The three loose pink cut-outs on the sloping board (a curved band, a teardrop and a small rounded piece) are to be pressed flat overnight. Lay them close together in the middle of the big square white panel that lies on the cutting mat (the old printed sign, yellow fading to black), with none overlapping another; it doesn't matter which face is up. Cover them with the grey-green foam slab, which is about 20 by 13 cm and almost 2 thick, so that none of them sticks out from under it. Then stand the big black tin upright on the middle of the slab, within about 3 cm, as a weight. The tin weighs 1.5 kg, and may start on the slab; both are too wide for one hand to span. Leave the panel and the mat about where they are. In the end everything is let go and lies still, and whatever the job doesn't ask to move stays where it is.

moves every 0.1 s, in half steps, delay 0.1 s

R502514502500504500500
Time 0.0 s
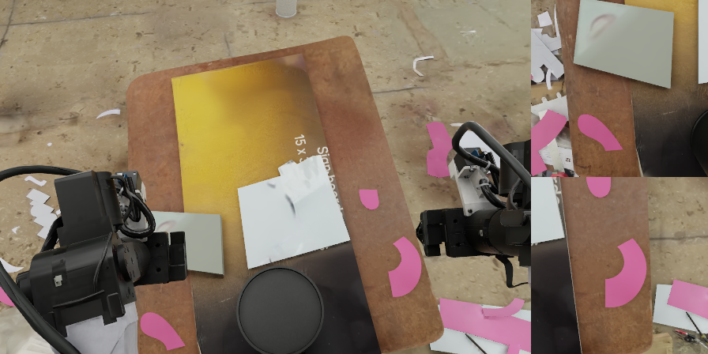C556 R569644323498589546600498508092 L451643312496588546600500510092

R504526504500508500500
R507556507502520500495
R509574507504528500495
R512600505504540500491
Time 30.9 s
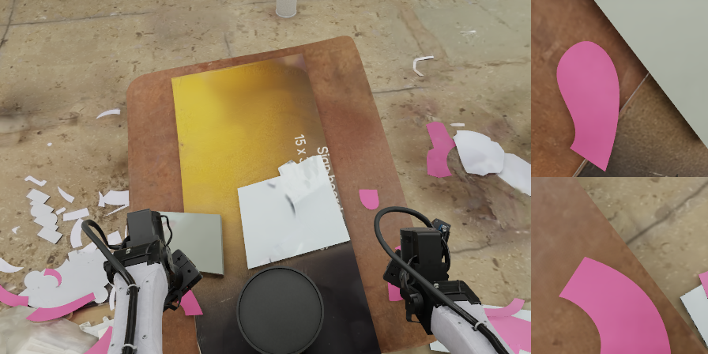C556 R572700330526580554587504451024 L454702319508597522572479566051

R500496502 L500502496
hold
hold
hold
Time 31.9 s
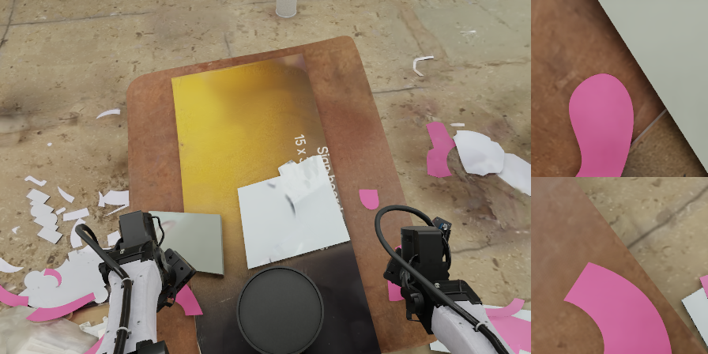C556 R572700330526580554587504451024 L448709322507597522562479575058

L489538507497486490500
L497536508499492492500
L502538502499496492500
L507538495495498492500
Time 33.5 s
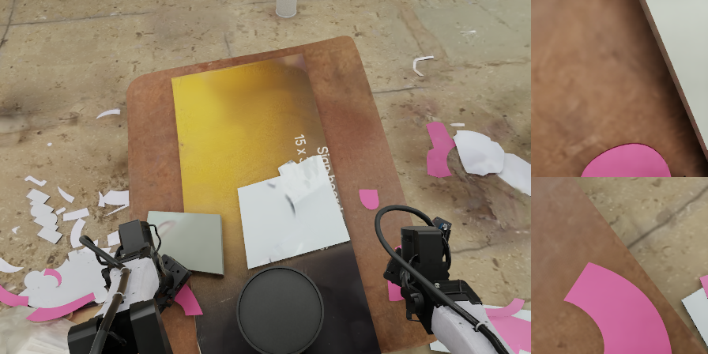C556 R572700330526580554587504451024 L446719323508597522557478579058

L506510497497500494500
L506510497
L506510497
L506512497
L507518495494500495500
L507524491490500495500
L507524491490500495491
L507524491490500495491
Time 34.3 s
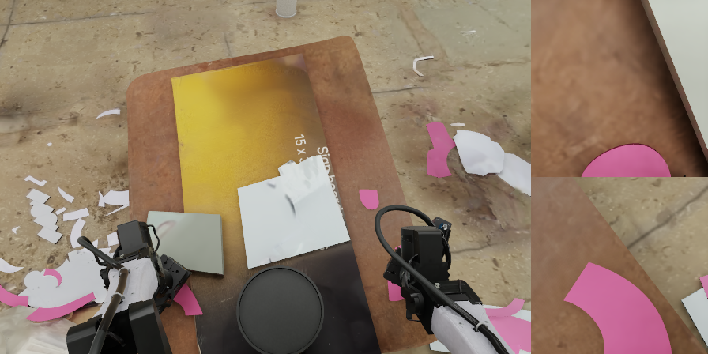C556 R572700330526580554587504451024 L446719323508597522556477580056

L509522493492502495495
L510522497492502495500
L510522497492502495500
L510520497494502495500
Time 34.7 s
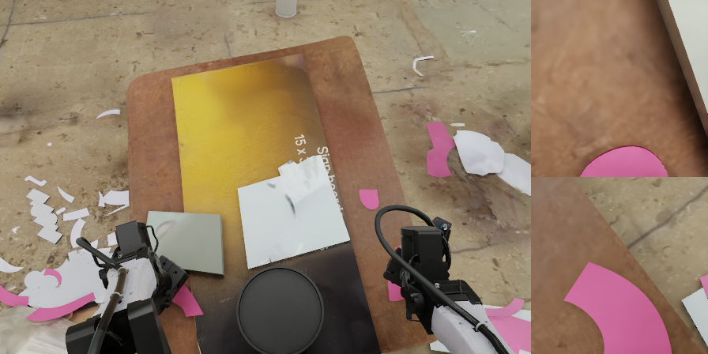C556 R572700330526580554587504451024 L445720323508598521556478580050

L510520497494502495492
L510520497494502495492
L510520497494502495500
L510520497494502495500
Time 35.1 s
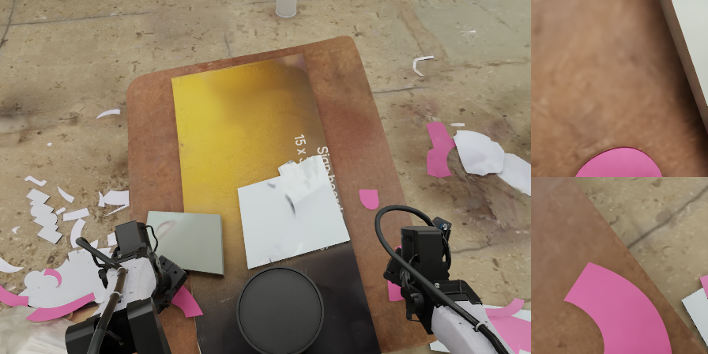C556 R572700330526580554587504451024 L445720323508598520555479580044

L510520497494502495500
L510520497494502495500
L510520497494502495500
L510520497494502495500
L510520497494502495500
L510520497494502495500
L510520497494502495500
L510520497494502495500
L510520497494502495500
L510520497494502495500
R500486498492500505514 L510512499496502498500
R499472494483502509512 L508504503500502498500
R498448500476504518517 L505494507504502498500
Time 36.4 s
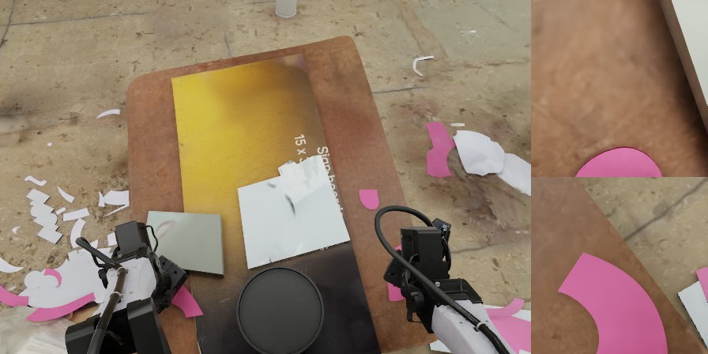C556 R572700328526583550587502452034 L445720323508598520555479580044

R497434506474506524512 L505484510506502501500
R501444506476508524514 L503470514512502503500
R501456506478506522509 L502454518516502505500
R507486507478506522512 L500456518516502503500
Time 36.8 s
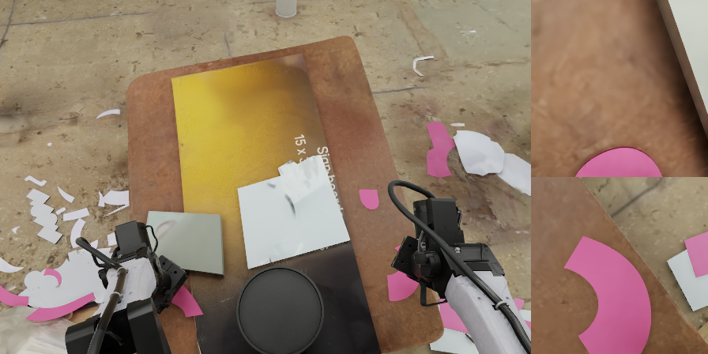C556 R572689326519592535586501450054 L445719323508597521556478580044

R513510511480506520508 L501462516514502503500
R511528511480504518509 L503474512508502503500
R505530508480502516506 L503478510508502503500
R501520508487500511500 L503476510508502503500
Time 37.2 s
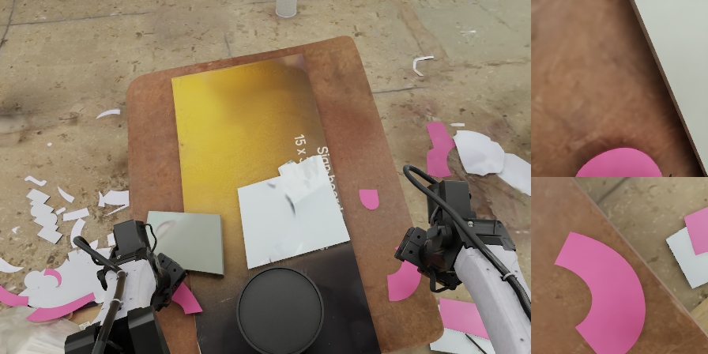C556 R573691327512597522584502446069 L445717324507597524556476579044

R501510508493500507500 L501478510508502503500
R501502506497500506500 L503480508506502503500
R504502504 L503488506
R504504504 L504494504
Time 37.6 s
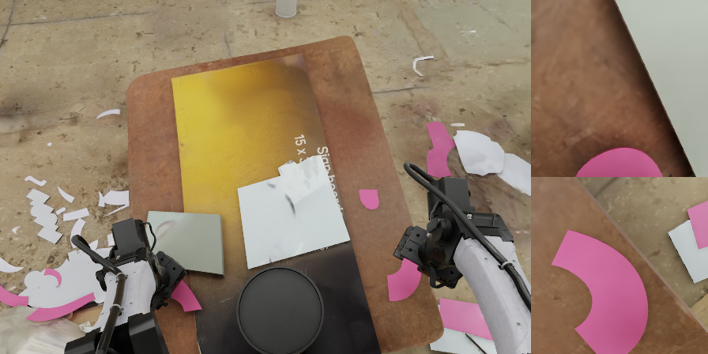C556 R573691327510597520584502446069 L445715325506596527556474579044

R504504502 L502496502
R504504502 L500496502
L500496502
hold
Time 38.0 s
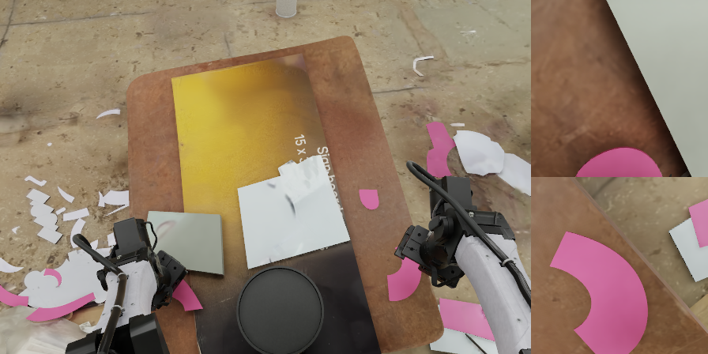C556 R574692328509598519584503446069 L445714325506596527557474578044

hold
hold
L498498502
L498498502
L498498502
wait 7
L507478509500494498500
L517458516498488496500
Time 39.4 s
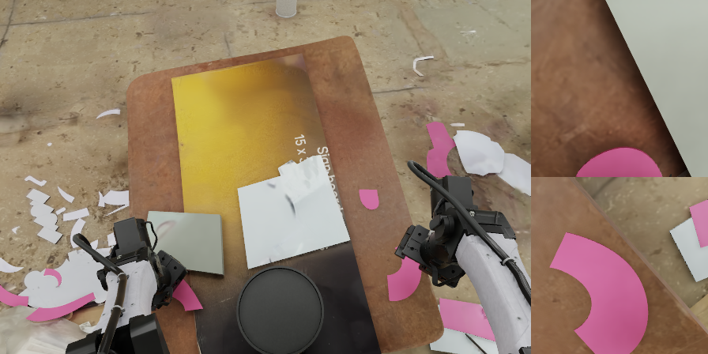C556 R574692328509598519584503446069 L446714325507596527556474578044

L544434542499478494500
L565424564497468492500
L587436586495458492500
L596456599491450491500
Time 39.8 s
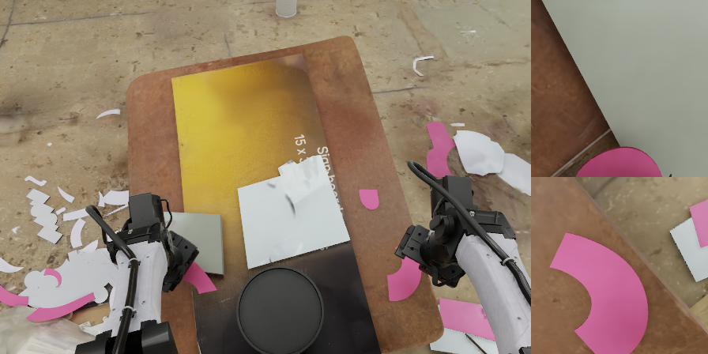C556 R574692328509598519584503446069 L457699335509596528548471583044

L600488599483446488500
L598504597481442488500
L588508594483444490500
L584508590485446493500
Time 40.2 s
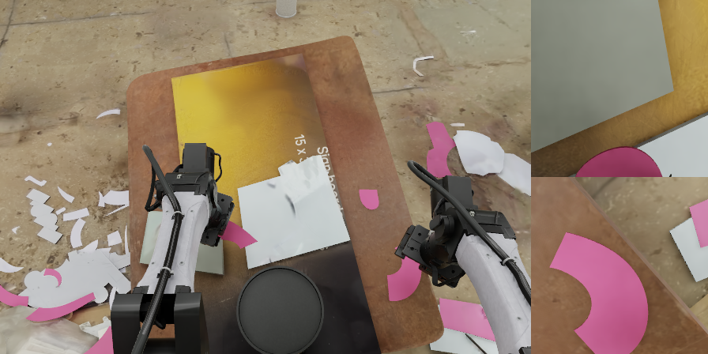C556 R574692328509598519584503446069 L474693350510596524531474591044

L573512581486450495500
L564518574486456497500
L553526563486462499500
L547532558488466499500
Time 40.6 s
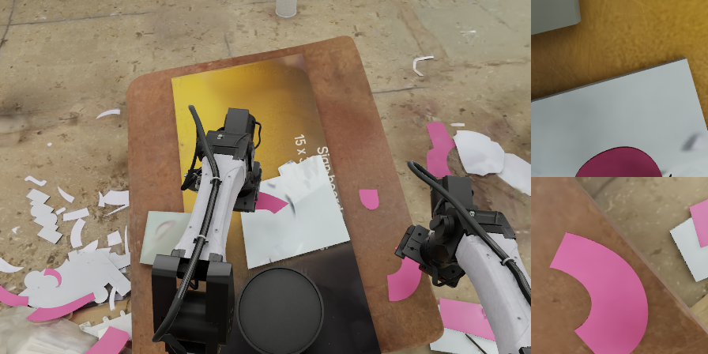C556 R574692328509598519584503446069 L488689364511597522510477597044

L534540543490472501500
L523542534492478501500
L512544521490484503500
L507544517492488505500
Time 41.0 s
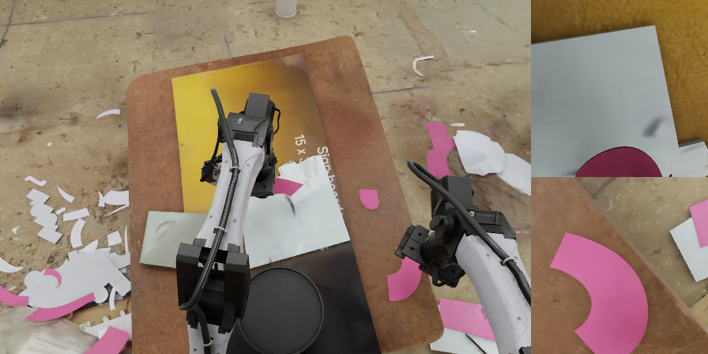C556 R574692328509598519584503446069 L495688371511597521498479598044

L503546510492492505500
L500546504492494505500
L496544500490496505500
L494544497489496507500
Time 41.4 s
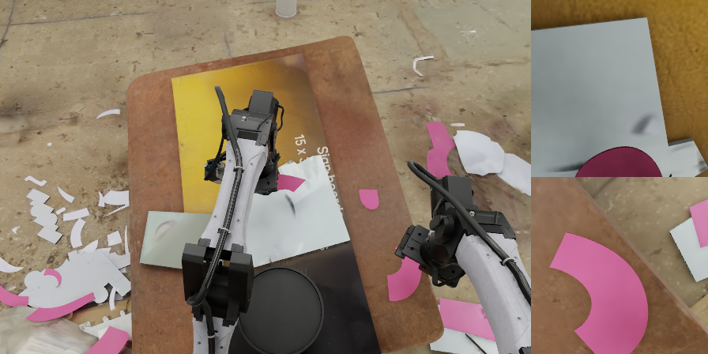C556 R574692328509598519584503446069 L496688373511597522495479598044

L496546500489498507500
L496546500491498507500
L496540500492498505500
L496524496494500503500
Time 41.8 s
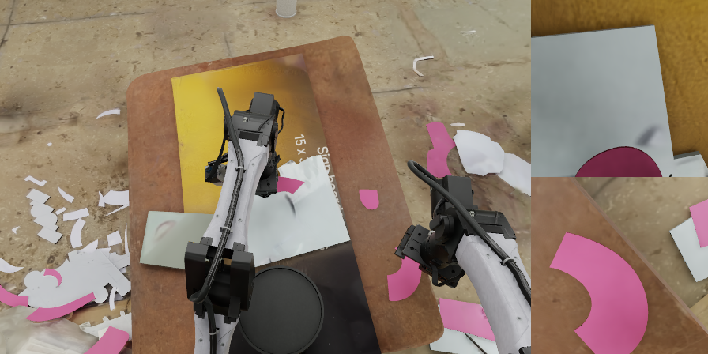C556 R574692328509598519584503446069 L496691373509598519494481598044

L498516498
L500506500
hold
hold
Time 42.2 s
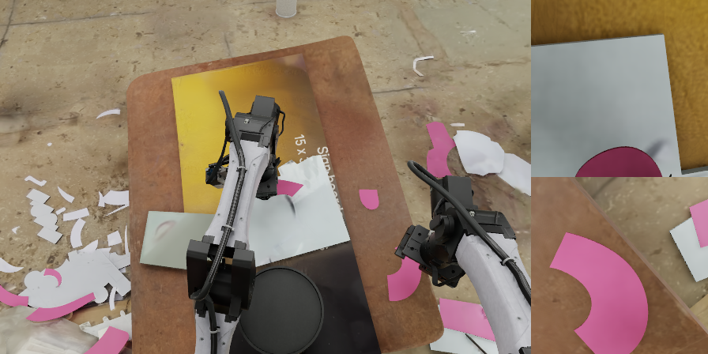C556 R574692328509598519584503446069 L496694373508598518494483598044

R500528502 L502512502
R500550504498502500500 L502518504500502500500
R500568498494502501500 L504524504
R497560484490502501500 L502516500
R497550484492502501500 L504514502
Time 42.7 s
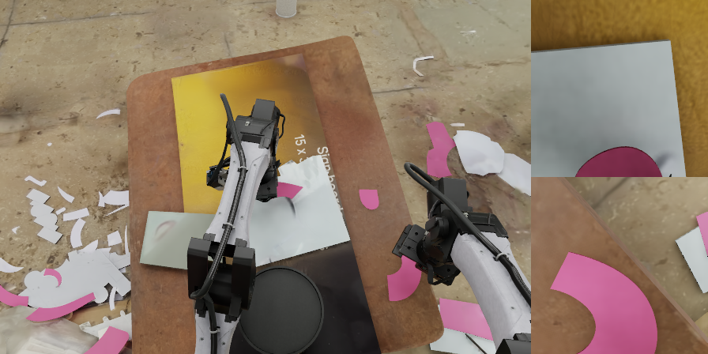C556 R574698330509598519584503446069 L496697373507598517494484599044

R499544490 L502514502
R499546488 L502510504
R497546484494502501500 L502504504
R497540484 L502500504
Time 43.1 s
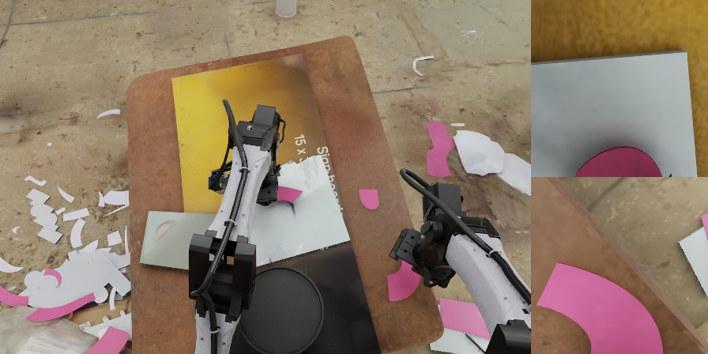C556 R574702331509598520584504446069 L496701373507599515494485599044

R497536486 L502500504
R497536486494502501500 L502500502
R497536486 L502496504
R499534484 L502498502
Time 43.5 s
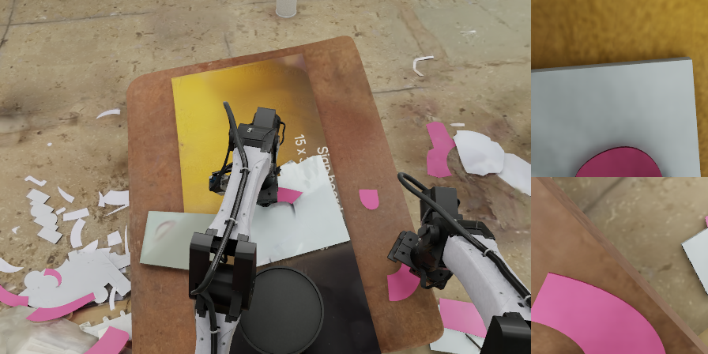C556 R574706332509598520584503446069 L496704374507599516494485599044

R498528482 L502494502
R498522482 L502494502
R497520484 L500494502
R497518484 L502494502
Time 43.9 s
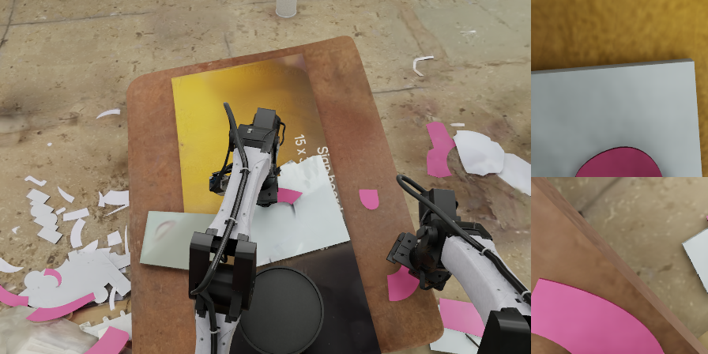C556 R574707331509598519584503446069 L496704374507598516494485599044

R497518484 L502494502
R499514488 L502494502
R499508494 L502494502
R499506494 L502494502
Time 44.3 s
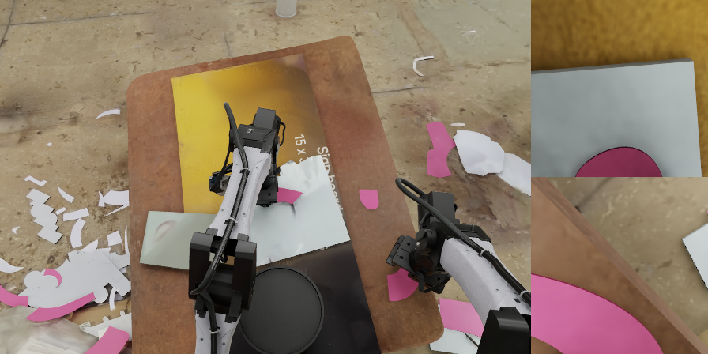C556 R574708330508598518584503446069 L496704374507598516494484599044

R499506494 L502494502
R499512492496500500493 L502494502
R499520490494500501493 L500494500
R499520490494500501488 L500494500
R499520490494500501491 L502494500
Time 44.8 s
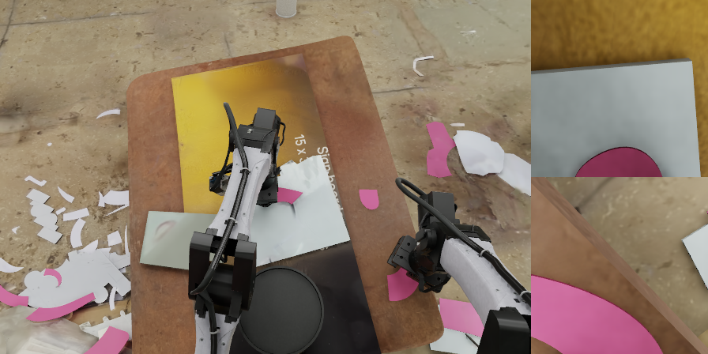C556 R574708330508598519584503445061 L496704374507598516494484599044

R499520490494500501500 L500494500
R499520488494500501500 L500494500
R499520488494500501500 L500494500
R499520488494500501500 L500494500
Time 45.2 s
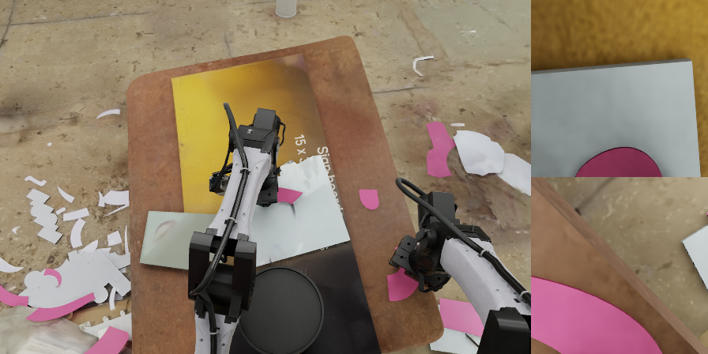C556 R574708330509598519584503445055 L496704374507598516494484599044

R499520488494500501488 L502494500
R499520488494500501488 L502494500
R497520488492498501494 L500494500
R497520488492498501500 L500494500
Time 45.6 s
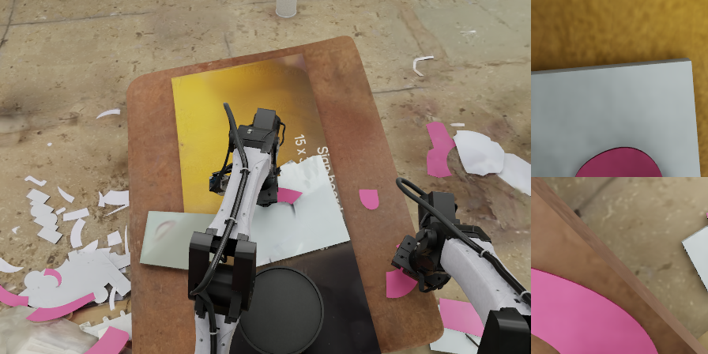C556 R574708331509598519584503445046 L496704374507598517495484599044

R497520488492498501500 L502494500
R497520488492498501500 L500494500
R497520488492498501506 L500494500
R497520488494498501500 L500494500
R497520488492498501500 L502494500
R497520488492498501500 L500496502
R497520488494498501500 L500494502
R497520488492498501500 L500496502
R497520488492498501500 L502494502
R497520488492498501500 L502496502
R497520488492498501500 L502494502
R497520488492498501500 L502494504
R497520488492498501500 L502494502
R497520488492498501500 L502496504
R497520488492498501500
R497520488492498501500
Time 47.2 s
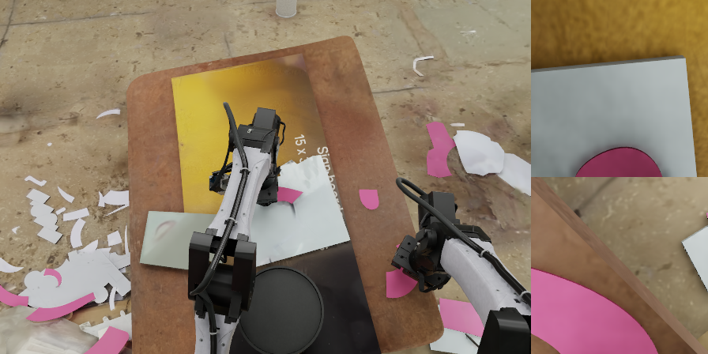C556 R574708331509598519584503445046 L496703374507598517495483598044

R497512490496498502500 L500498500500502500505
R499504492498498502500 L500498500500502500505
R498494496502498500500
R498482498506498501500
R498470502512498499500
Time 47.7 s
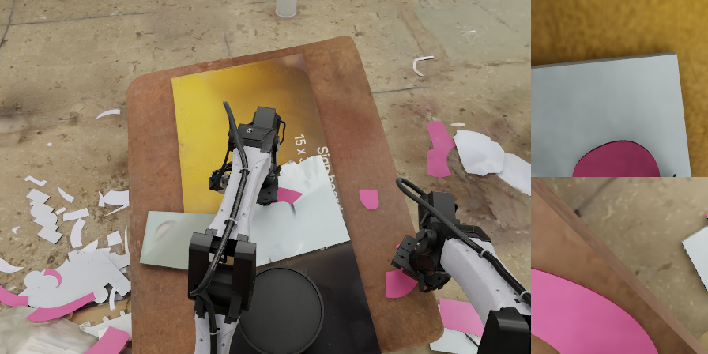C556 R574708330509598519584503445046 L496703375508598518495482598048

R499456506518498500500
R501456510516498499500 L500492500502500500500
R501466508512498499500 L502482502504500498500
R499480506508498499500 L502468502506500499500
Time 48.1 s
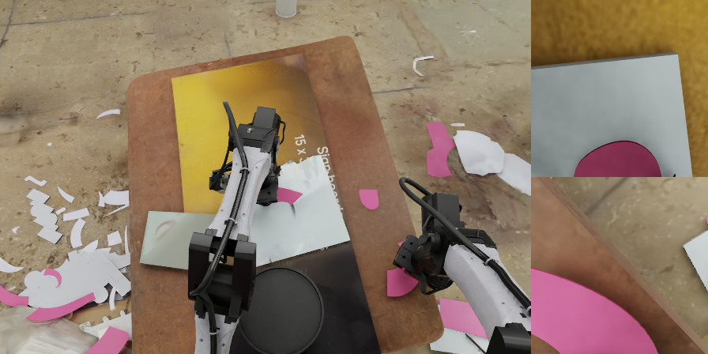C556 R574705330509597524584506445046 L496703375507598518496483598048

R499482506506498499500 L502454502510500497500
R499482506506498499500 L502438504514500497500
R499482506506498499500 L502430502514500497500
R500484504506498499500 L481440490512516497500
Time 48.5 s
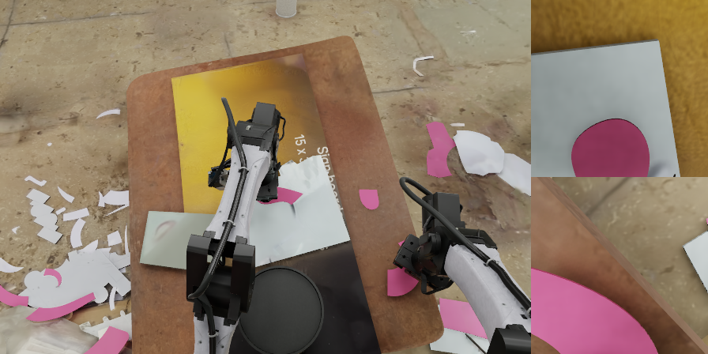C556 R574704331509597525584506445046 L496696375508597523496478597048

R500488504 L460450478510534499500
R500494502 L425462457510560499500
L388472450514578499500
L365492442520592500500
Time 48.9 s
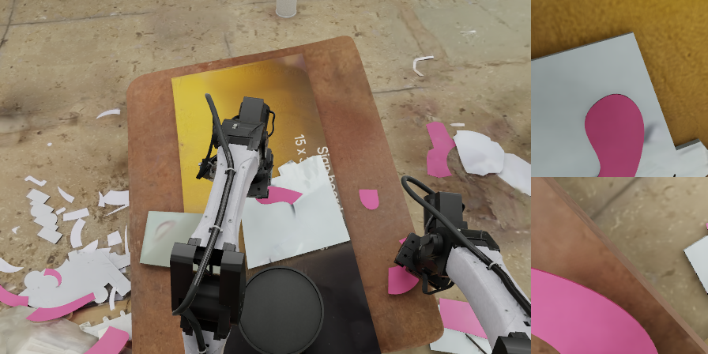C556 R574703331509596526584507446046 L488688370515595526517472594048

L363508438524602500500
L373520435528610500505
L381524437532614499505
L387522440540614500500
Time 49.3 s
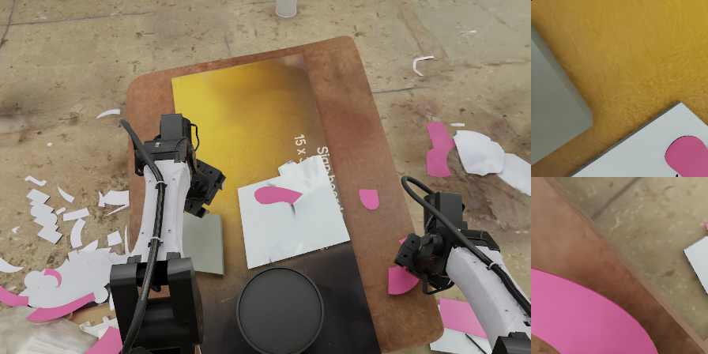C556 R574703331509596526584507446046 L462690361527592527556462573053

L389520440544614500500
L391520440548610500500
L392524446554608499500
L403538459552598499500
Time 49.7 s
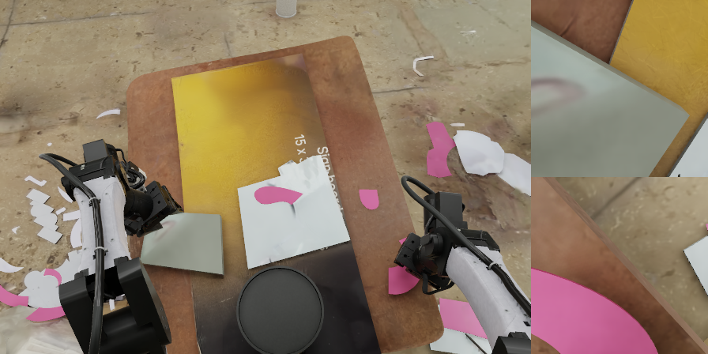C556 R574703331509596526584507446046 L444691351539588527581453536053

L412550472550590498500
L441548485542570498500
L460540494536552497500
L484526501524532496500
